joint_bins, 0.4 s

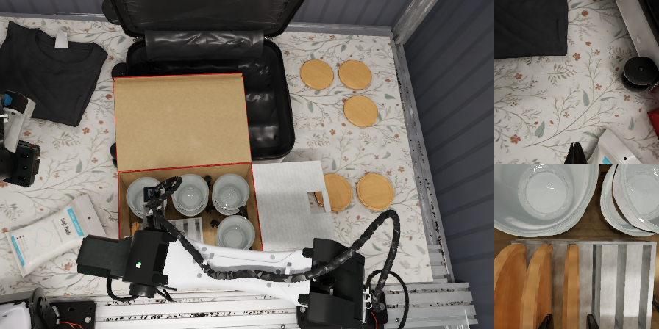R joints 80 115 95 -66 20 73, 132 76 110, 35 2 -94, 9 -100 1, 24. L joints 7 66 56 -48 12 19, 292 306 182, 54 -15 -83, -26 -97 1, 0. Camera 1 7 886, 35 -13 -93, -4 -99 12

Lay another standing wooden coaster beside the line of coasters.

128 128 127 129 128 128 65 128 128 128 128 128 128 0
